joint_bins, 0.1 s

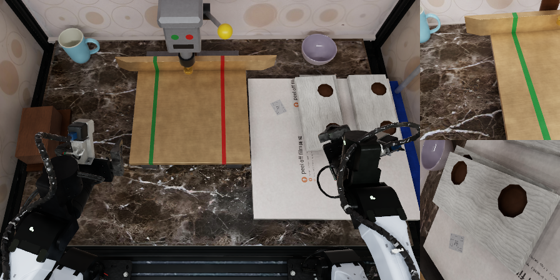R joints 6 54 42 -31 12 66, 293 -317 194, 74 -15 -66, -65 -45 -62, 92. L joints -18 41 37 -22 -11 -5, 280 247 248, 90 -9 -42, -10 -100 0, 91. Camera -6 -15 942, 39 1 -92, 0 -100 -1

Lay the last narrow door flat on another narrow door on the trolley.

128 128 129 127 128 128 255 128 128 128 128 128 128 255
